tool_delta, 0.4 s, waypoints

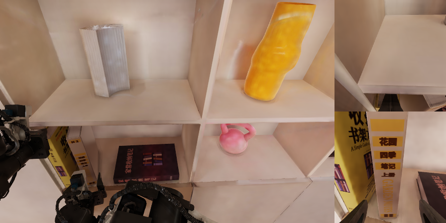R -265 568 349, -25 4 97, 97 -2 25, 74. L -360 366 374, -9 26 96, 100 0 9, 0. Camera 663, 2 60 80, 100 -3 0

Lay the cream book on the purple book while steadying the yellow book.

R505495499503500501499 L500500500500500500500
